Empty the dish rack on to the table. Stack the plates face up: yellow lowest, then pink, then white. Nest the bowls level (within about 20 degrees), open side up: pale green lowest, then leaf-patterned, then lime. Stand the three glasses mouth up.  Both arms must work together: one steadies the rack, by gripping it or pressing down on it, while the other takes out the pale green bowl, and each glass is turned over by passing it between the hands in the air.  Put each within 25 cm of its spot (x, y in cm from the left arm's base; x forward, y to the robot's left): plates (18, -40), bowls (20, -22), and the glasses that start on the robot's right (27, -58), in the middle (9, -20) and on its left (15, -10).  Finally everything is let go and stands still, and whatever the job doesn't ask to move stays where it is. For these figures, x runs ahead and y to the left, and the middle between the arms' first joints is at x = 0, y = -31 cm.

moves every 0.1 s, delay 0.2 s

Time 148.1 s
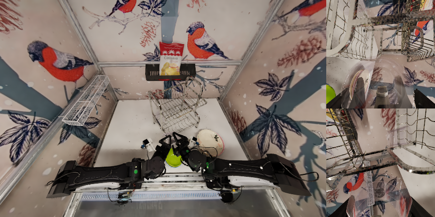C550 R515645313447512584490597480072 L508641306546522586516403516090

L503507507
L502507506
L502507506
L501507505501502500460
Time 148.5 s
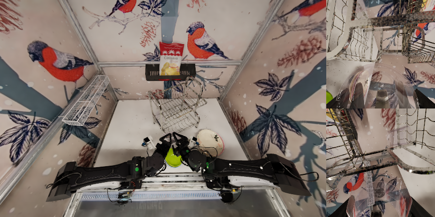C550 R515645313447512584490597480072 L509642309547522586517403516090

L501506503501502500460
R500503499 L501503501501502499460
R499502499 L501503501501501499460
R499502499 L501503501501501499460
